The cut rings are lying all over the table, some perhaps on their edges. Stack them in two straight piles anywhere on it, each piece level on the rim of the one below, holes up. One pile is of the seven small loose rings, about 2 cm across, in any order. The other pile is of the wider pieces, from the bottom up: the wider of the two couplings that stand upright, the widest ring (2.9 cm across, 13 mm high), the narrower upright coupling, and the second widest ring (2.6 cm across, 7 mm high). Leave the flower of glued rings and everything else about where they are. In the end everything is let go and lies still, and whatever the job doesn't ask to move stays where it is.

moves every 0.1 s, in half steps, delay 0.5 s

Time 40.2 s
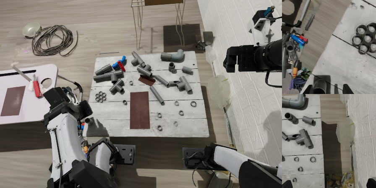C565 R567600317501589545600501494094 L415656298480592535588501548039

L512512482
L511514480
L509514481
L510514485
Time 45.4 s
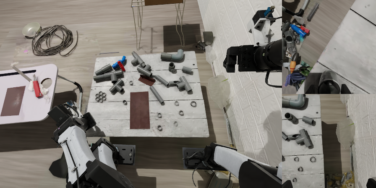C565 R567600317501589545600501494094 L415667289480592535585499552034

L497498503501496502494
L497498503501496502495
L496498501501496502495
L494488500501498502507
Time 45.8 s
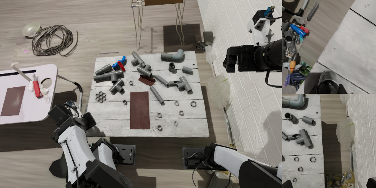C565 R567600317501589545600501494094 L415667289480592535585499552027

L494478500
L496452522501508502500
L496426545501518502500
L499430571501524502500
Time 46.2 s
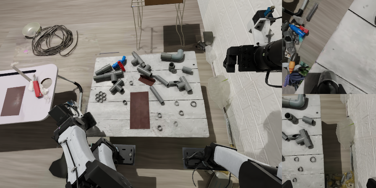C565 R567600317501589545600501494094 L416667290480592535585499552025

L508452581500526500500
L516476579496526499500
L508484556498514501500
L505474563504512505500
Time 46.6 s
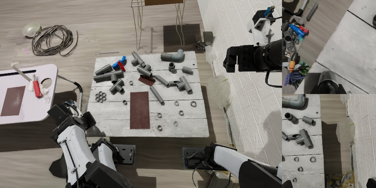C565 R567600317501589545600501494094 L416664291480591536586499551025

L509470574506514507500
L515472591504520505500
L506476571505512505500
L511476568505512505500
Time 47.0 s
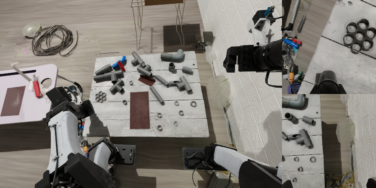C565 R567600317501589545600501494094 L418659303488592536593498536025

L521476569505514505500
L532474584505518505500
L521478569505512505500
L522478564505510505500
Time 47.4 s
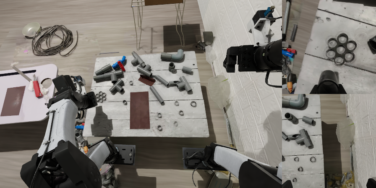C565 R567600317501589545600501494094 L422657313493593537597497525025

L531478566504512505500
L543476577503516503500
L532480562503512503500
L534482555503510503500
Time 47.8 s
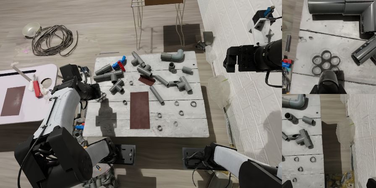C565 R567600317501589545600501494094 L427655323497592538599498514025

L542482553503512503500
L556480565502516501500
L541484551502510501500
L542486544501510502500
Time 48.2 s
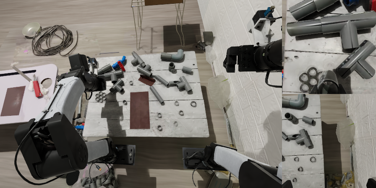C565 R567600317501589545600501494094 L434653333500592539600498504025

L549488542499510502500
L565484552499514502500
L551486540501510502500
L549490534499510502500
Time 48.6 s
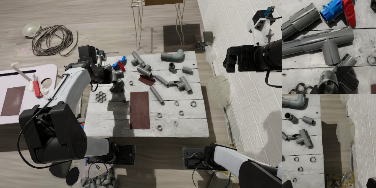C565 R567600317501589545600501494094 L442652341504591540600499494025

L554490530499510502500
L568488541499514502500
L554490530499510502500
L553490527499508502500
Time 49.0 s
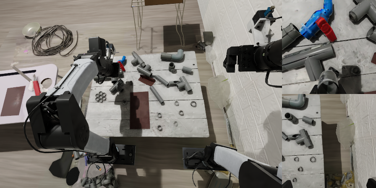C565 R567600317501589545600501494094 L452650348508591540599498485025

L557492525497510503500
L571490532497512503500
L557494524499510502500
L557494517497508503500
